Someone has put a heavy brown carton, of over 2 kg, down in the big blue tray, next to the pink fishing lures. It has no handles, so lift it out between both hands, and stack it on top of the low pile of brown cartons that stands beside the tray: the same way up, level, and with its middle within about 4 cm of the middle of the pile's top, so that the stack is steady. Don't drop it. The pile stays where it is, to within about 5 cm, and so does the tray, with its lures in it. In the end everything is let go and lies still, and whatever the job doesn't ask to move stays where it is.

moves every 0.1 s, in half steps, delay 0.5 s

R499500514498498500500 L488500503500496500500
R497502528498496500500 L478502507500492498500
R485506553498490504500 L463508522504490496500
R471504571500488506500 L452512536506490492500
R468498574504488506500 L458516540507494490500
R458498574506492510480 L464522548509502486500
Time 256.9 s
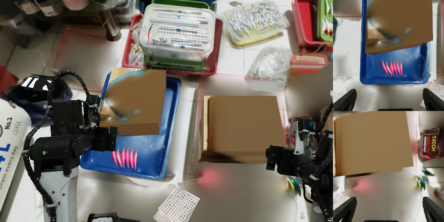C567 R588666285507587548599500486094 L451668302508590543599498486094

R452498572509494512480 L473524553511508485500
R444500573511494515489 L473522559515512483500
R438504573511496519479 L475522563517516483500
R434504573511498521480 L477522565521518483500
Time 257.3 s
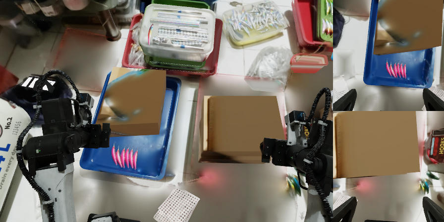C567 R584670293502590543600502493094 L443670306505589545600496495094

R432504573511498523490 L481520567521520485500
R428506574511498523480 L483522567523522485500
R427506572511500525480 L485522569525524485500
R425506572509500526491 L483524567525524485500
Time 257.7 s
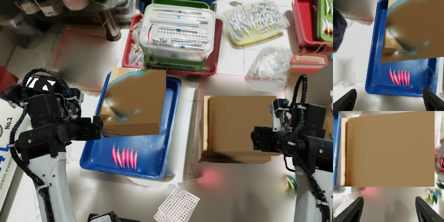C567 R576674303496591542600506497064 L436674313511586549599490495094

R425510570507500526483 L485522567527526487500
R423512570507502528483 L485522567529528487500
R423510566507502528491 L487522565529528487500
R421510566507502528489 L487524565529528489500
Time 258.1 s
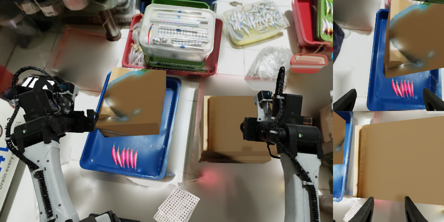C567 R566679312487590542599514499035 L431679322520581555598484488094

R421512566505502528490 L489526565529528489500
R421512566505502528500 L491524563531528488500
R419514564503504528494 L489526563531530488500
R419514562503504528494 L489524563533530488500
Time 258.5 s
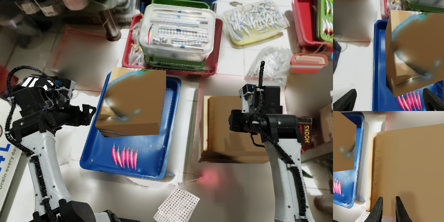C567 R556684320479589541597524498018 L427684332529574561596481478094

R419514562503502526500 L489522561534530490500
R419518562503502526500 L489514563538528492500
R419520560501502526500 L487504565542528494500
R421520558501502526500 L485502565544528496500
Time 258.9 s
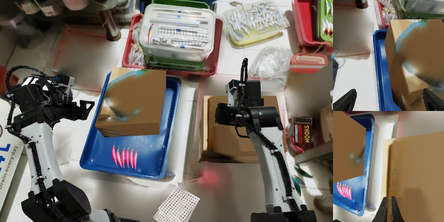C567 R545690328471587540594533497000 L424690342539565565592480466094

R421524556499502526500 L485506563542528496500
R421526554499502526500 L487510559542530496500
R421526554499502526500 L489512557540528496500
R422532552499502524500 L491516553540528496500
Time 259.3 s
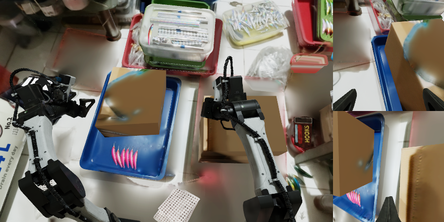C567 R534697335464585538591541495000 L422698350549556567586480454094

R422536550499502522500 L490520551540528496500
R424536548499500522500 L490520549538526496500
R428542546497500520500 L492526542536524496500
R432546543497498518500 L496530538532524494500
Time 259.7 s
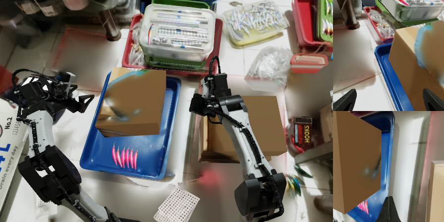C567 R524705341458583536587548491000 L419704359557545569580487442094

R436550541497498516500 L496530536530522495500
R451530528499498514500 L499516524524518495500
R459528522498498510500 L505516514516514495500
R465524518498496510500 L506514510512512495500
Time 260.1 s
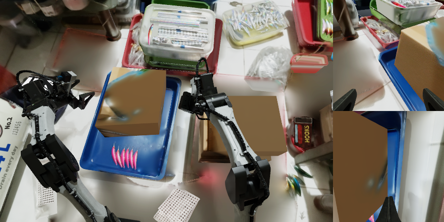C567 R514714347453582533584553489000 L417710368564535568574496433094

R465526522500496508500 L507516512512512495500
R469532516498496508500 L508524510508512494500
R471530511498496506500 L508524506506510492500
R473520511498496508500 L508518504506510492500
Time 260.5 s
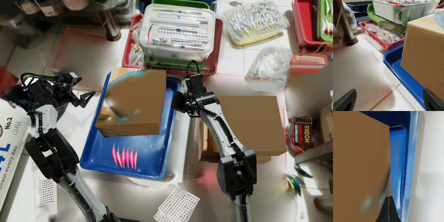C567 R508723351451582530582555486000 L416717372568529567570501429094

R475512513500496508500 L510512502504508492500
R479510511500496508500 L510510500504508494500
R480514507500496506500 L510512500502508492500
R480516505498496506500 L510516500502508492500
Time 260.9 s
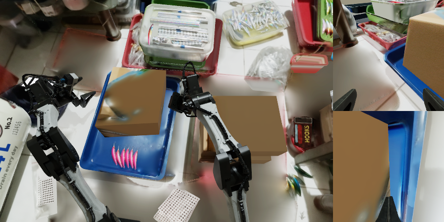C567 R506729352450582529582555486000 L415720374569528567569503428094

R480516507498496506500 L510518500500508492500
R480512507500496506500 L510512498502508492500
R482506505500496506500 L510506498502508492500
R482500503500496506500 L512504497502508492500
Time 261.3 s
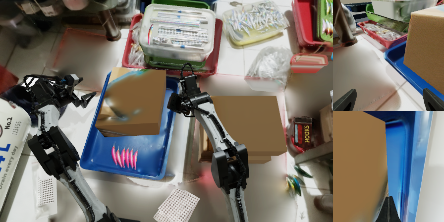C567 R505731353450582528582555486000 L415721374569527567569503427094

R482500503500498506500 L512502497502508494500
R482500503500498508500 L512504495502508494500
R482500503500496506500 L512504495500506494500
R486500503500498506500 L510506494498504494500
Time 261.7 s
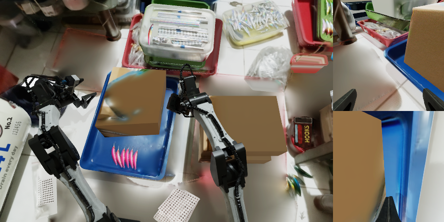C567 R505733353450582527582555485000 L415723375570527567569503427094

R490502502 L508504496498502494500
R496500500 L506502498
L504504498
L504504500
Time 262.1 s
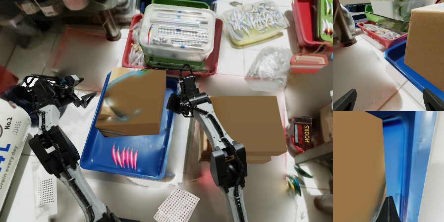C567 R504733353449582527582556486000 L416723375571525566567504426094

L502506500
L502504500
L502506500
L500504500
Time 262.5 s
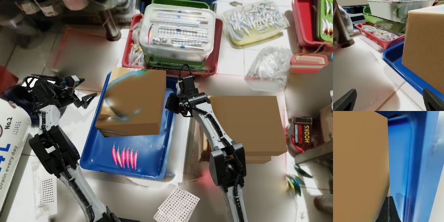C567 R502733354448581527581557486000 L416723374572524565566503425094

L500504500
hold
hold
hold
hold
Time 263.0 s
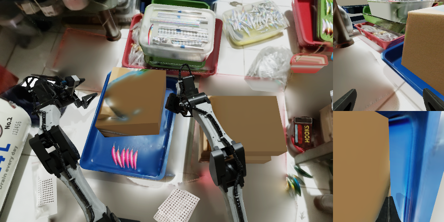C567 R502733354447581527581557486000 L417723374573524565566502425094

hold
R488504501502496504500
R476504501502494506500
R466502500507490512500
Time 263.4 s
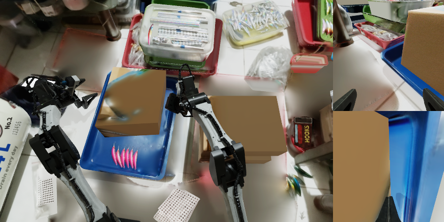C567 R502733354447581527581557486000 L417723374573524565566501425094

R460498498509488516500
R444480495511484521500
R431466489513480523500
R409448482515474529500
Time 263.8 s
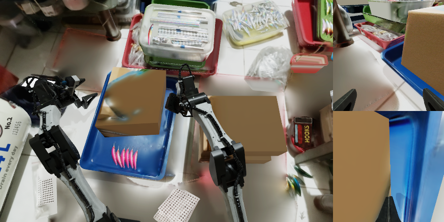C567 R502733354447580528580558487000 L417723374573524565566501425094

R385434476518468535500
R389434475518468533500
R375430474518466533500
R360426471518462535500
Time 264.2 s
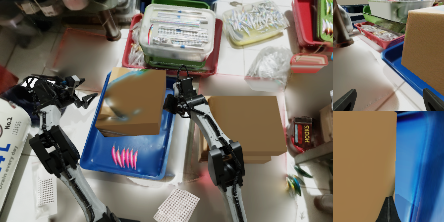C567 R499735354443577527578561490000 L417723374573524565566501425094

R368426470516464533500
R378428470516466531500
R380428468513466529500
R380430472511468527500
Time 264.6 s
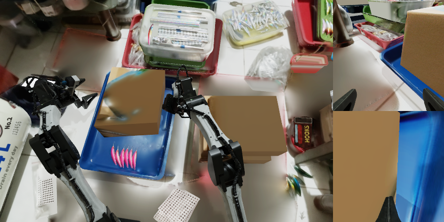C567 R497735355441575528577563492000 L417723374573524565566501425094

R379432474511468527500
R378434470511468525500
R388436467509470524500
R398438465507472524500
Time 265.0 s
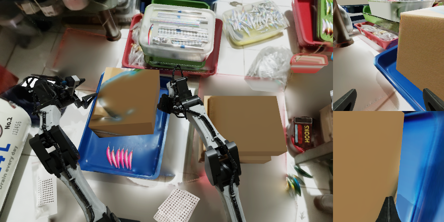C567 R491734355437573527575566497000 L417723374573524565566501425094

R420446466505476520500
R438454469503482516500
R459466474501486512500
R475474479498492506500
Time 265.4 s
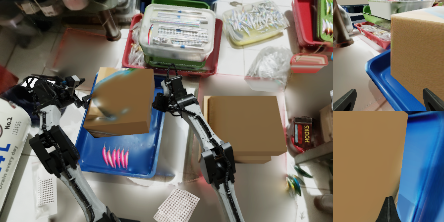C567 R485733356434571525574568501000 L417723374573524565566501425094

R477476479498492506500
R487482483496494504500
R497486484496496500500
R503490486494498498500
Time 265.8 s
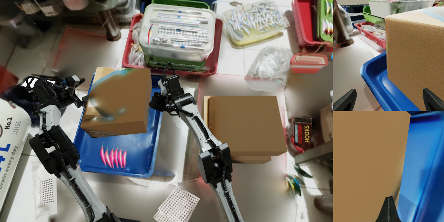C567 R483733356434571525573568502000 L417723374572524565566501425094

R509494488494500498500
R513496487494502496500
R518498491494502496500
R520498493494504494500
R522492497496504494500
R524492497496504494500
R522492499496504494500
R520490499498504494500
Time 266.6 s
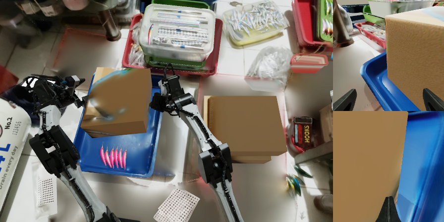C567 R484734355434572523574567501000 L416723374572524565566501425094

R520488501498504496500
R518488503500504496500
R518488503500504496500
R518488503500504496500
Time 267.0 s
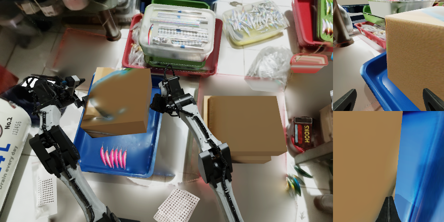C567 R484735355435573522574567499000 L416723374572524565566501425094

R518488503500504496500
R514486503
R508484502
R502484502
R502484502
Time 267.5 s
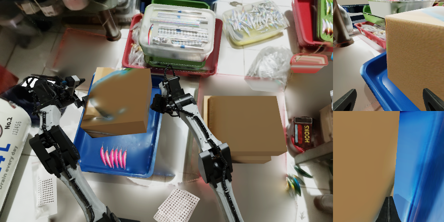C567 R485735354435573522575566498000 L416723374572524565566501425094

R502484502
R502484500
R500484502
R498486502
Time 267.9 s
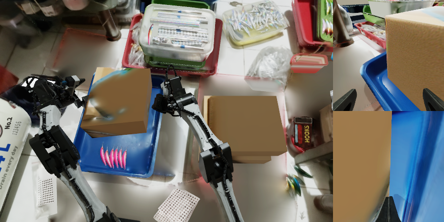C567 R486736354436574522575566497000 L416723374572524565566501425094

R496486504
R496486504
R496488504
R496488504
R496492504
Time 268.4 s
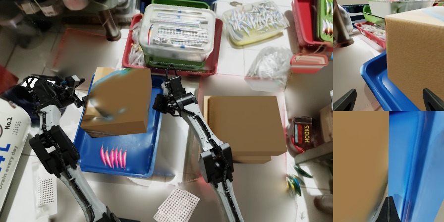C567 R487736354438575522577564496000 L416723374572524565566501425094

R496496504
R496498502
R496498502
R496500502
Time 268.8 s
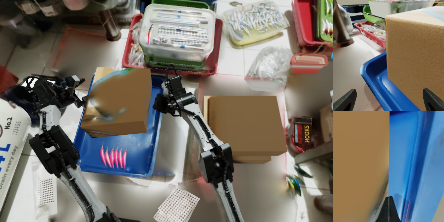C567 R487734354438575522576564496000 L416723374572524565566501425094

R496500502
R496500502
hold
hold
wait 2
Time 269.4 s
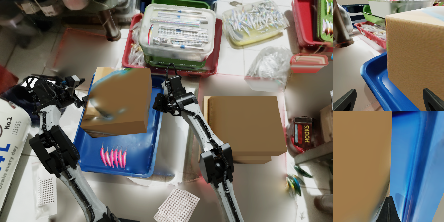C567 R487734354438575523576565497000 L416723374572524565566501425094

hold
R500504500 L500496496
R500504502 L502490492
R500506504 L518490491498504496500
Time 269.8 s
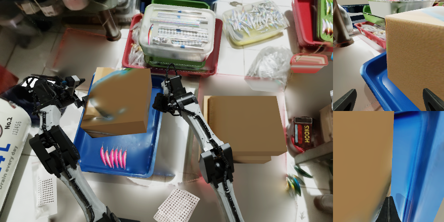C567 R487734355437574523576565497000 L416723374572524565566501425094

R502512506500502500500 L534486490498510494500
R506528502 L550480492498514492500
R508538498492502496500 L564478491497518488500
R508540496492502496500 L574478490497518488500
R508538496492502496500 L582478490499520488500
R508542494492502496500 L590478490499522488500
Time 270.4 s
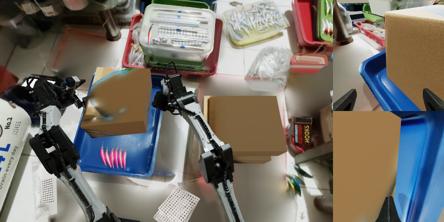C567 R486730357436573526575566500000 L417724374572524565567500425094

R508542494492502496500 L598478489497524488500
R508542494492502496500 L592478491498522490500
R508540494492502496500 L584476492498520492500
R506534496492502496500 L570474493498516494500
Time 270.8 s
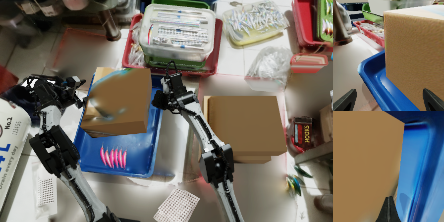C567 R486730357436572526575566500000 L417724374573524564566500425094

R504528496494502498500 L556472493500512496500
R502526496494502498500 L552472493500512498500
R502524496494502498500 L546472494500510498500
R502518498 L540472496500508500500
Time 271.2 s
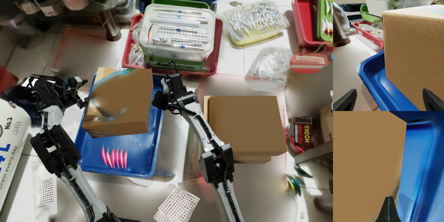C567 R486731357436573526575566500000 L420725374574524563565500424094

R502512500 L536472496502508500500
L532472496502506502500
L532472496502506502500
R500492502 L532472496502506502500
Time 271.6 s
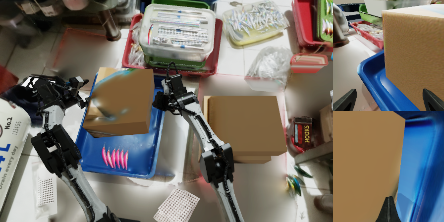C567 R487733356437573525575566499000 L420725374574524563565501424094

R500490502 L534472496502508500500
R500490502 L534472496502508500500
R500492502 L534472496502508500500
R500494500 L534472496502508500500
